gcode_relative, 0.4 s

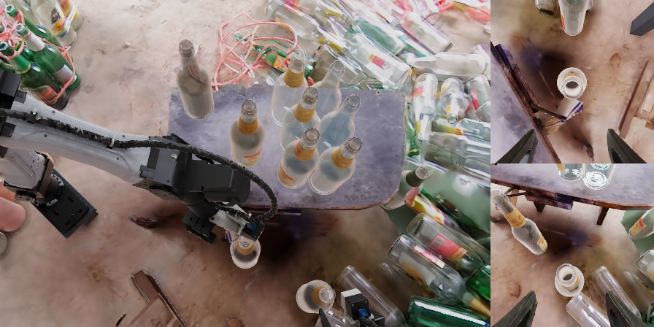R 218 -310 286, 43 63 -65, 82 -57 -1, 69. L 198 -42 287, 6 -39 -92, -99 -17 1, 69. Camera 102 -176 1076, 26 23 -94, 66 -75 0

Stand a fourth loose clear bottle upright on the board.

T1 G91 G1 X5.7 Y4.4 Z-14.0 A-0.6 B-0.9 C-1.0 S69.2
T2 G91 G1 X-0.8 Y0.0 Z-0.1 A0.0 B0.0 C0.0 S69.5
